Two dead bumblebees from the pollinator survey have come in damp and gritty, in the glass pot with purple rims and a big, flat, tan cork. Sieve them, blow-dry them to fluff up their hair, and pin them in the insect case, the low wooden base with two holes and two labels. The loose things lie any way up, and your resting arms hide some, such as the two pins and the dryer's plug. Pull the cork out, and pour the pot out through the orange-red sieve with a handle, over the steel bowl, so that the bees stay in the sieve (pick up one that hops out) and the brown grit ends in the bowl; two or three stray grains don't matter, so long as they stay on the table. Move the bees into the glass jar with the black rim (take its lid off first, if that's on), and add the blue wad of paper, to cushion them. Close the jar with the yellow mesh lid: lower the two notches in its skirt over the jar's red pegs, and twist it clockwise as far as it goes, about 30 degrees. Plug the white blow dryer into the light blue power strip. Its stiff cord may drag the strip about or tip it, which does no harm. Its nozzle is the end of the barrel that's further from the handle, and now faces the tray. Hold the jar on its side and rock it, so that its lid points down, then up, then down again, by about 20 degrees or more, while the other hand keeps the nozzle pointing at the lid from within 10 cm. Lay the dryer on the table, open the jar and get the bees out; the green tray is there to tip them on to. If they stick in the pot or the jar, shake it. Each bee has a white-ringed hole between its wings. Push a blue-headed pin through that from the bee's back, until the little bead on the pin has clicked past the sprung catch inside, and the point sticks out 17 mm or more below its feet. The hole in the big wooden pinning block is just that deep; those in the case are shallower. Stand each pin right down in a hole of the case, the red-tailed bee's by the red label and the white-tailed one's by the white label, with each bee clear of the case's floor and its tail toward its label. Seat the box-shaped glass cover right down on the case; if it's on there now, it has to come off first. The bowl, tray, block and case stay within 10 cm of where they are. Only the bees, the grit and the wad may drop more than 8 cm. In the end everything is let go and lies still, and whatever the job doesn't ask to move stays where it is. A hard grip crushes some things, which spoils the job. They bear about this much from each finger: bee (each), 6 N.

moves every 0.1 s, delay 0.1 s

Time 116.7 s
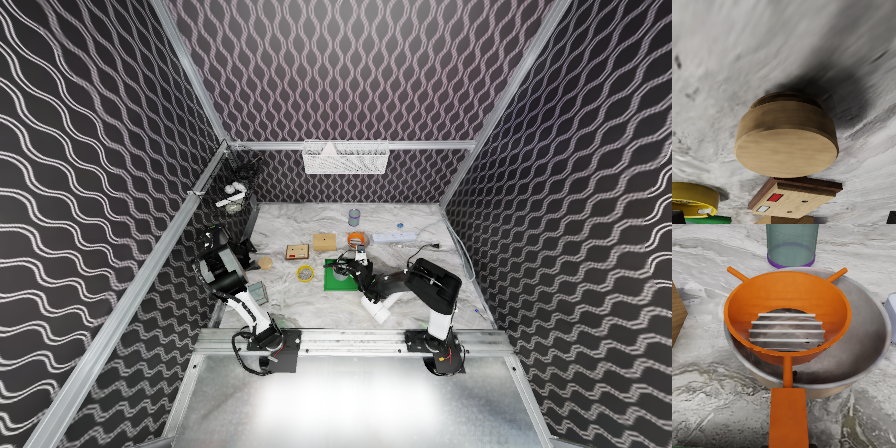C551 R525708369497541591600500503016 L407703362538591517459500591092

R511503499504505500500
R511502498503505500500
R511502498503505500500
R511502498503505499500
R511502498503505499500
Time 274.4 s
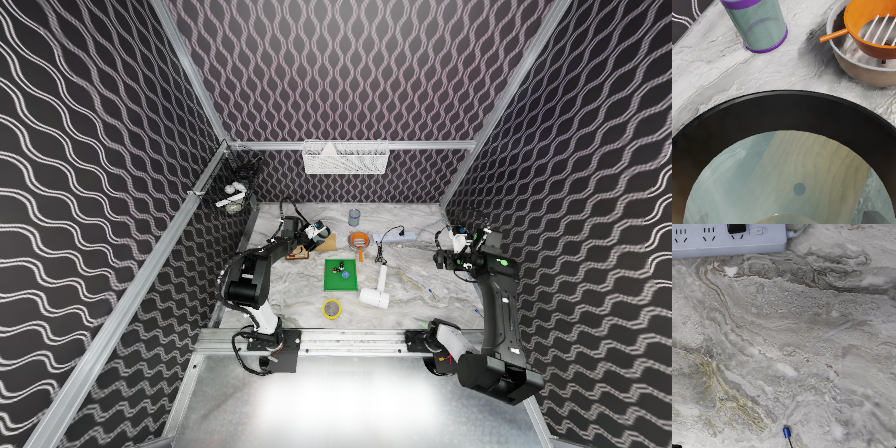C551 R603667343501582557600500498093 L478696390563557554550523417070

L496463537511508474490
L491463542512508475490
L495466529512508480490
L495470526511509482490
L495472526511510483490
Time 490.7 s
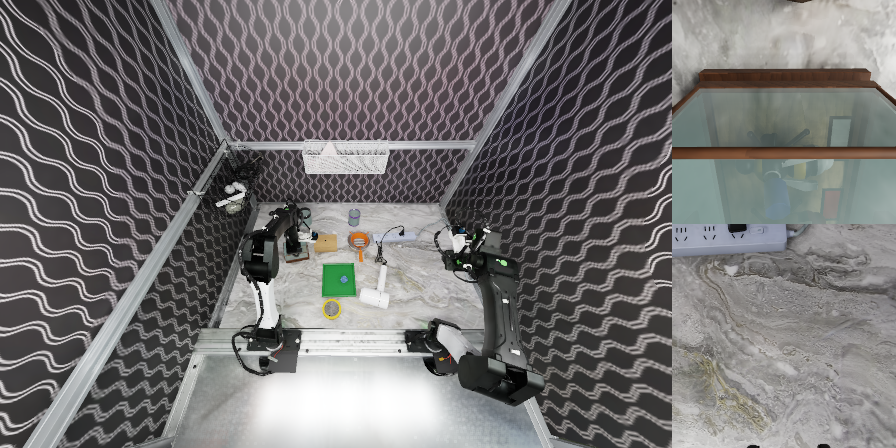C551 R603667342501582557600500499026 L449710379500600500519500402079

L499507501
L500505501
L500505500
L500505500
L499505500
L499505500
L500505499
L500505499
L500504500
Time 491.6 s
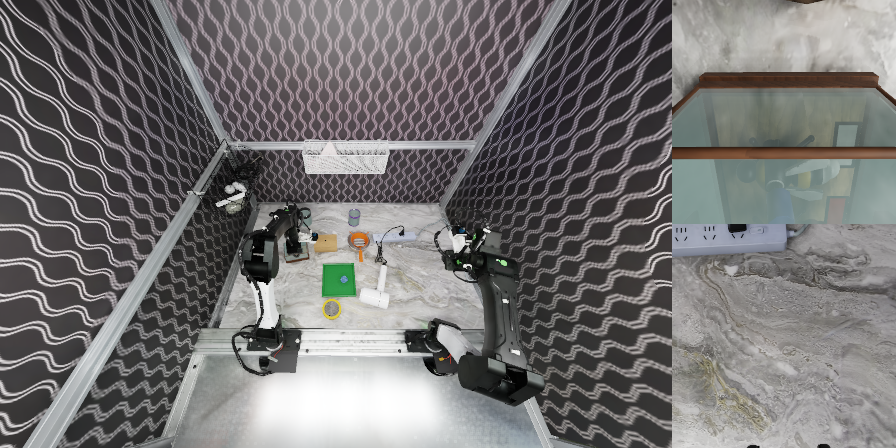C551 R603667342501582557600500498026 L449712379500600501520501402079

L500504499
L500504499
L500503500
L500503500
L500503500
L500503500
L500503500
L500503500
L500503499
L500503499
L500503499
L500502500
L500502500
L500502500
L500502499500500500514
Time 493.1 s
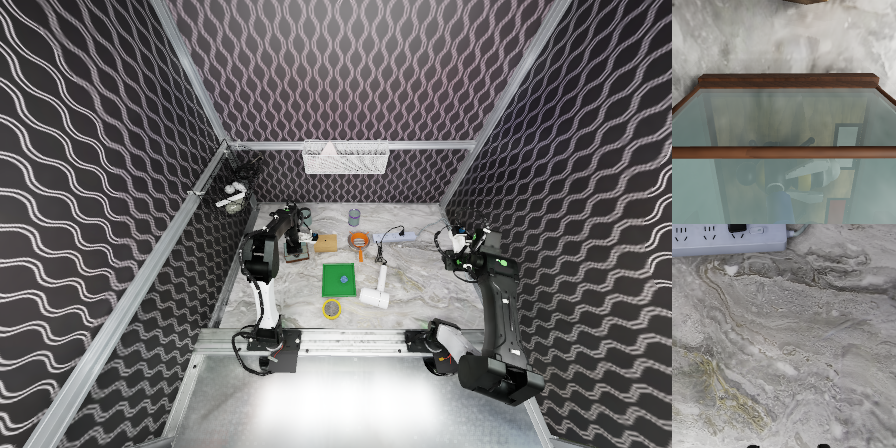C551 R603667342501582557600500498026 L449712379500600500519500402079

L500503499500500500514
L500501499500500500510
L500494499
L500491501
L500491501
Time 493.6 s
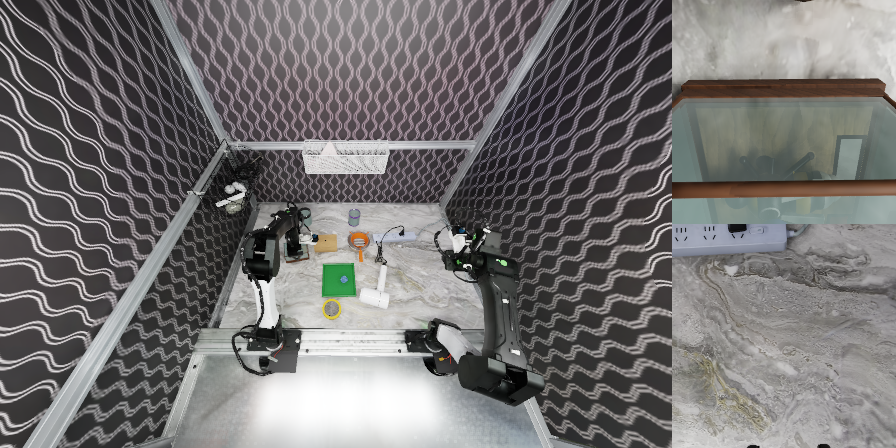C551 R603667342501582557600500498026 L449715379500600498520499402092

L499473494
L499454488
L499439492
L500431499503499500500
L498443498503493498500
L495459491503487496500
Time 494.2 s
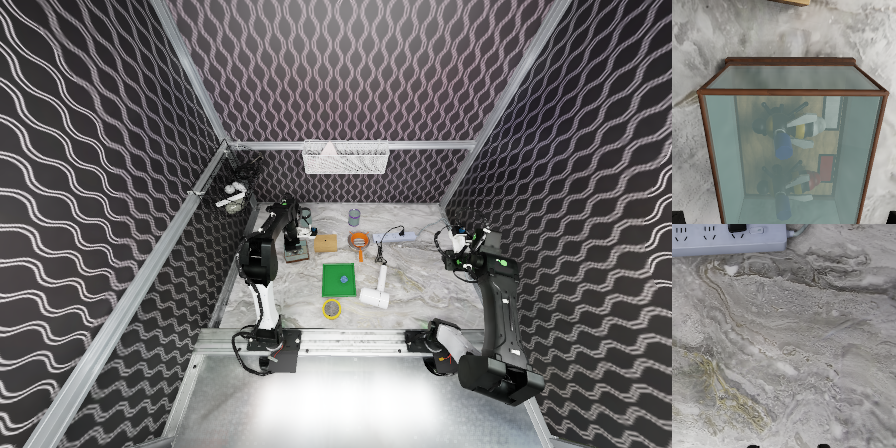C551 R603667342501582557600500498026 L449699380500600503520503402092

L491472480503482494500
L488475479506478492500
L487477477508476491500
L489478481510475491500
L491479484511475490500
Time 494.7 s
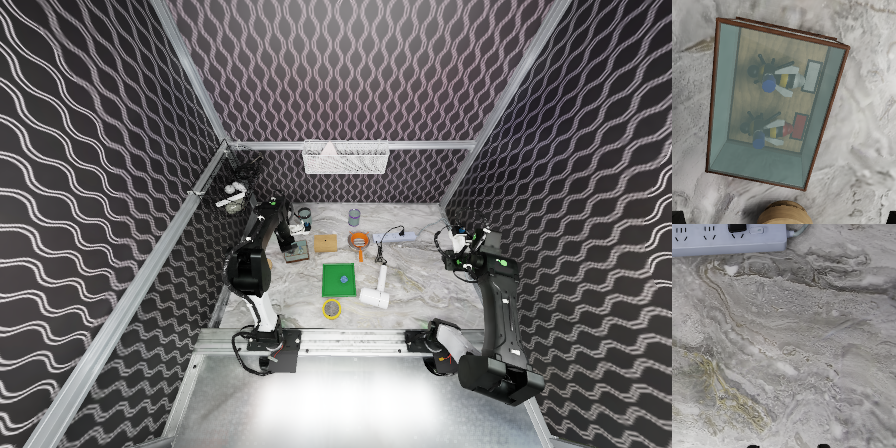C551 R603667342501582557600500498026 L445689372504600508541506409092

L491480486512475490500
L490480486512476490500
L490480486512476490500
L490480487513476490500
L490481486512475490500
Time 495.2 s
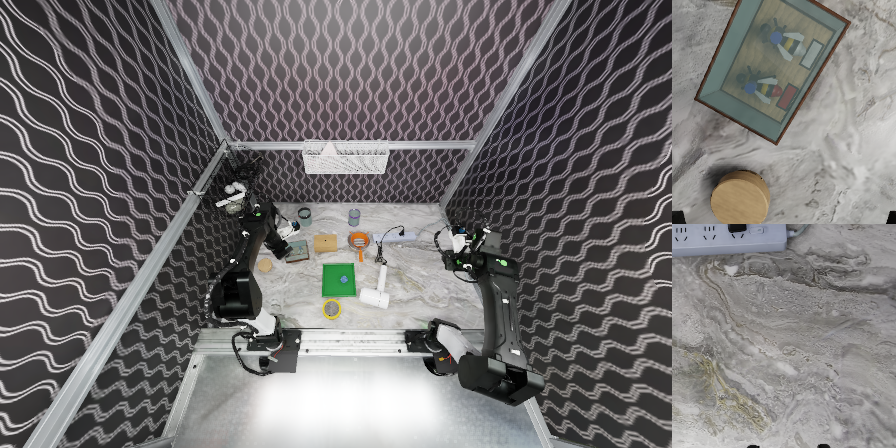C551 R603667342501582557600500498026 L440683363509597521567510426092

L490481487512475490500
L490481487513476491500
L489481487513476491500
L489481487513476491500
L488480488513476491500
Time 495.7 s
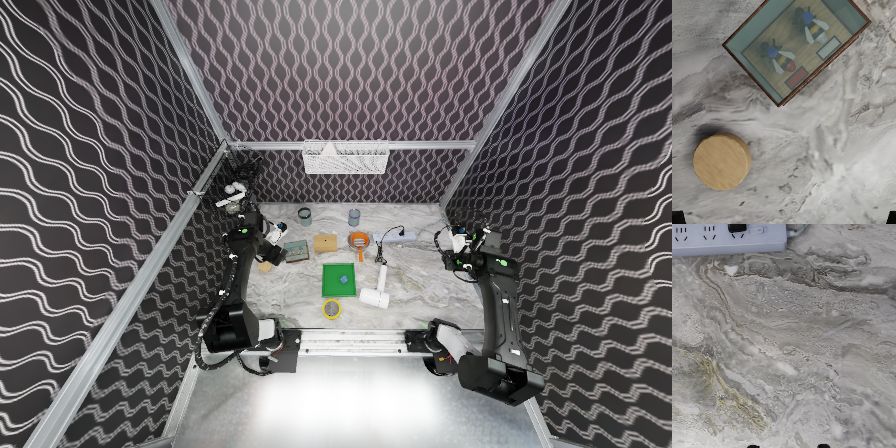C551 R603667342501582557600500498026 L435677354509593536587511451092

L489481488512476491500
L492486494509483493500
L493487495509484493500
L493489495508485493500
L492490493508485494500
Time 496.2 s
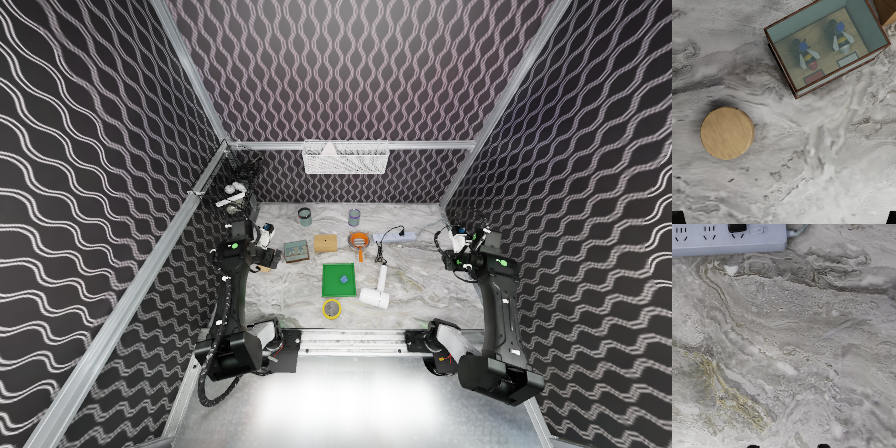C551 R603667342501582557600500498026 L431672348505588546597507475092

L494489497508489496500
L493487495509487495500
L490486491510483494500
L491487494509486495500
L495490498507491497500
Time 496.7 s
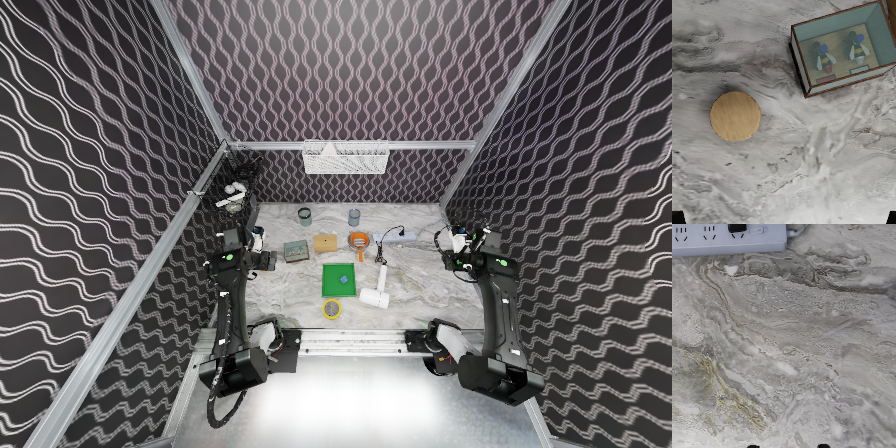C551 R603667342501582557600500498026 L428669344501585553600503494092

L498495503504496498500
L498498505502498498500
L498498505
L498498505
L499497504
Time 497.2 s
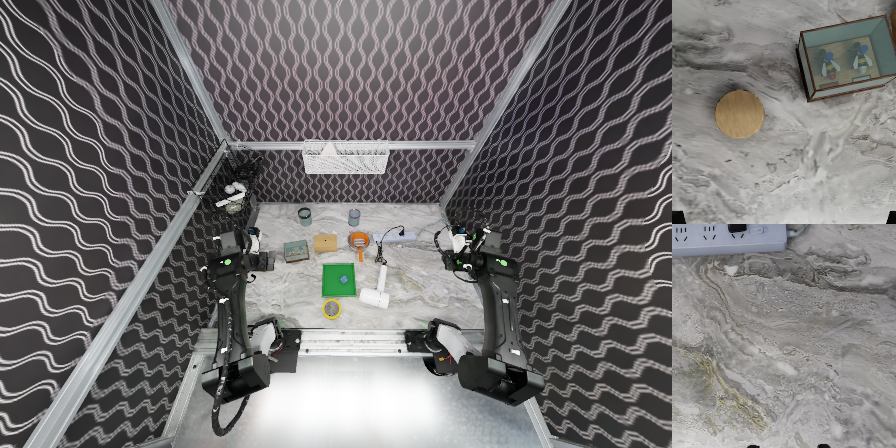C551 R603667342501582557600500498026 L428668343500583555600500499092

L499497504
L499497504
L499498503
L499499502
hold
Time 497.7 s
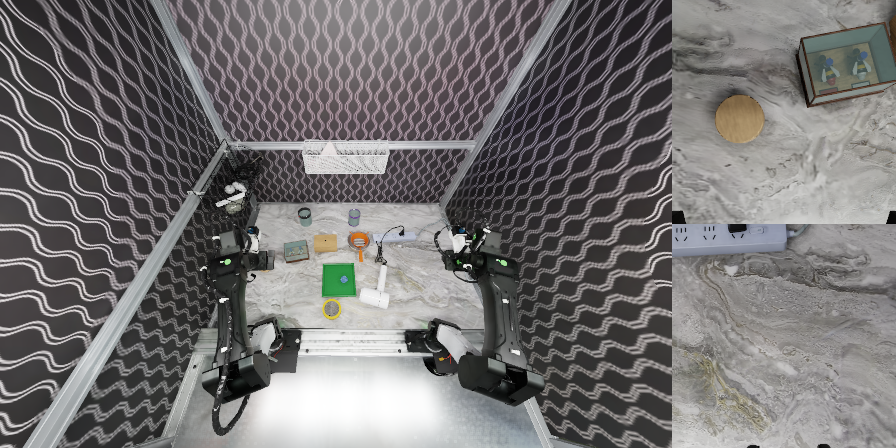C551 R603667342501582557600500498026 L428667344500582557600500499092

hold
hold
hold
hold
hold
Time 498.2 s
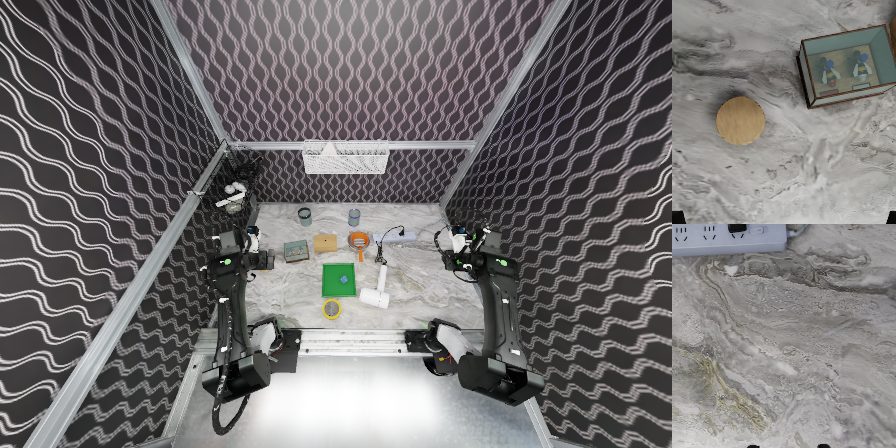C551 R603667342501582557600500498026 L428667344500582557600500499092

hold
hold
hold
hold
hold
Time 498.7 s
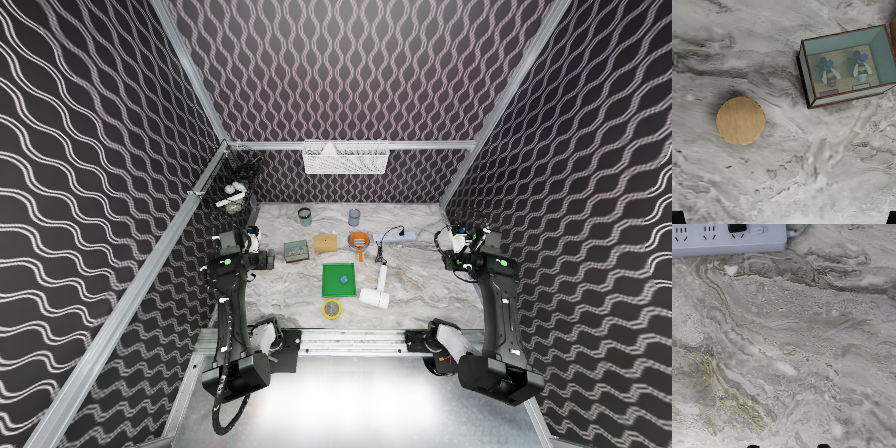C551 R603667342501582557600500498026 L428667344500582557600500499092

hold
hold
hold
hold
hold
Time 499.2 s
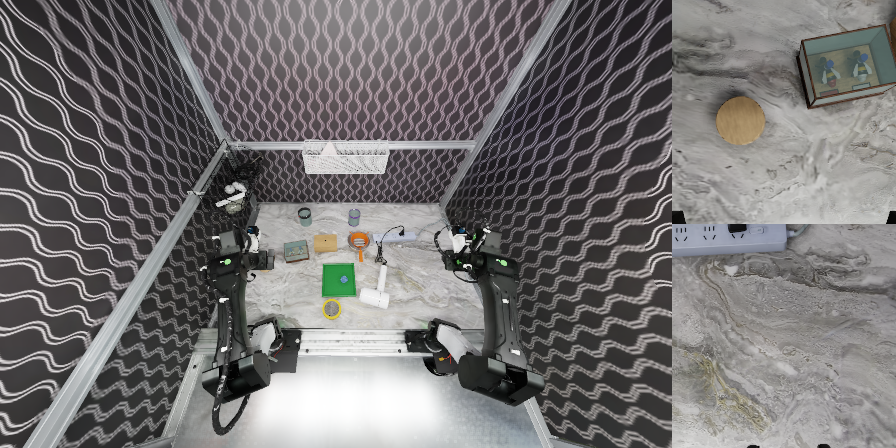C551 R603667342501582557600500498026 L428667344500582557600500499092

done
